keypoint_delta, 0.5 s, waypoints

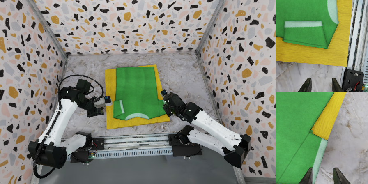R 192 820 373, -11 80 59, 84 -24 49, 31. L -204 785 312, 46 89 4, 25 -8 -96, 31. Camera 960, 0 87 49, 100 -1 0

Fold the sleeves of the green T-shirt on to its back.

R494545502501489518524505491 L500500500501500496499500504
